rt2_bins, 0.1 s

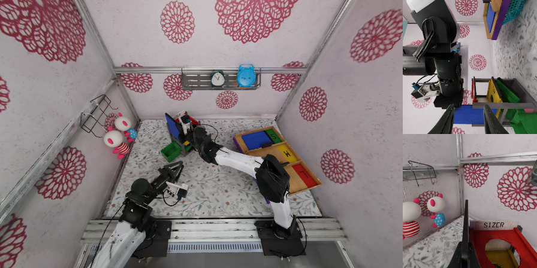R 422 180 290, 72 69 0, 69 -72 0, 6. L 223 154 238, 74 -68 0, 0 0 -100, 39. Camera -61 61 800, 64 0 -77, -1 -100 0

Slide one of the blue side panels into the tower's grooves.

0 128 128 128 128 129 128 251 128 128 128 128 128 128 144
